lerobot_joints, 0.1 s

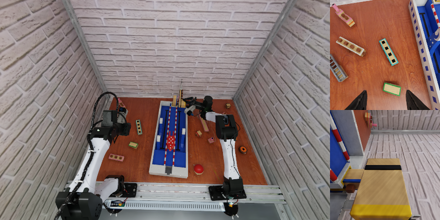R joints 2 148 103 46 -63 -90, 590 -88 129, 35 94 1, 0 -1 100, 31. L joints 0 61 57 -46 7 8, 299 286 214, 64 -11 -76, -17 -99 0, 53. Camera -118 50 890, 63 1 -78, 2 -100 1
{"right_j1.pos": 2.2, "right_j2.pos": 148.2, "right_j3.pos": 103.0, "right_j4.pos": 45.7, "right_j5.pos": -62.8, "right_j6.pos": -90.1, "right_grip.pos": 34, "left_j1.pos": 0.1, "left_j2.pos": 61.0, "left_j3.pos": 57.3, "left_j4.pos": -45.8, "left_j5.pos": 6.6, "left_j6.pos": 7.6, "left_grip.pos": 58}

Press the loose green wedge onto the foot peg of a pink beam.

{"right_j1.pos": 2.4, "right_j2.pos": 149.4, "right_j3.pos": 102.1, "right_j4.pos": 44.9, "right_j5.pos": -62.1, "right_j6.pos": -90.5, "right_grip.pos": 0, "left_j1.pos": 0.1, "left_j2.pos": 61.0, "left_j3.pos": 57.3, "left_j4.pos": -45.8, "left_j5.pos": 6.6, "left_j6.pos": 7.6, "left_grip.pos": 58}
